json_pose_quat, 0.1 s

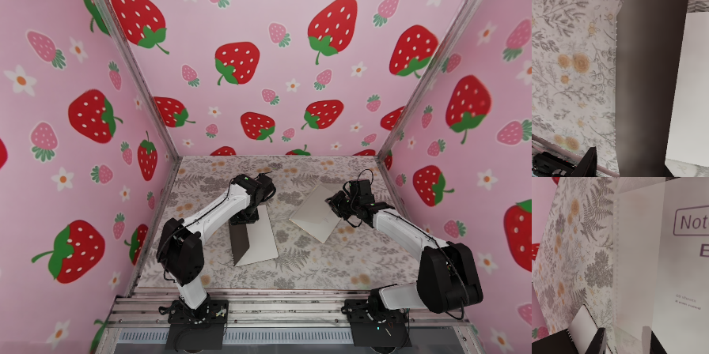R 366 -194 126, 58 35 -73, -47 -59 -66, 30. L 273 174 157, 13 30 -95, 22 -94 -26, 40. Camera -113 68 887, 63 0 -77, 0 -100 -1
{"right": {"position": [0.366, -0.194, 0.126], "rotation": [0.292, -0.864, 0.344, -0.222], "gripper": 0.030}, "left": {"position": [0.273, 0.174, 0.157], "rotation": [0.143, -0.981, -0.101, -0.080], "gripper": 0.040}}

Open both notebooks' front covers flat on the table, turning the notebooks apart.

{"right": {"position": [0.367, -0.194, 0.127], "rotation": [0.290, -0.864, 0.346, -0.223]}, "left": {"position": [0.269, 0.176, 0.164], "rotation": [0.131, -0.983, -0.101, -0.082], "gripper": 0.039}}
